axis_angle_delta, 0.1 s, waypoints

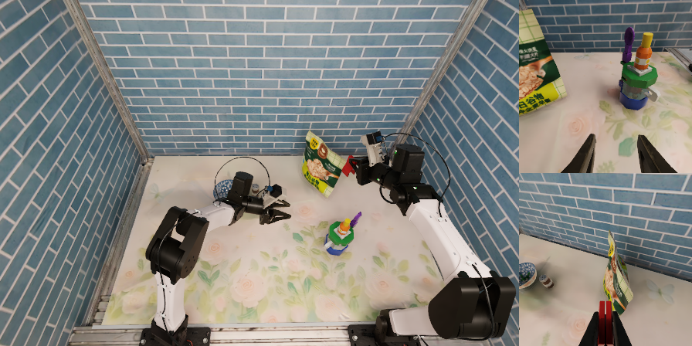R 439 -240 299, 83 38 -41, 40 -92 -4, 12. L 356 -38 140, -2 -96 -27, -100 1 2, 41. Camera -112 71 916, 63 -2 -77, -2 -100 1

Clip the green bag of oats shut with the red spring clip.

right position: 0.1 -0.1 1.8; rotation: -0.17 -0.98 0.03 3.2; gripper: 0.6
left position: 0.1 0.0 0.0; rotation: -0.12 0.42 -0.90 0.8; gripper: 4.1
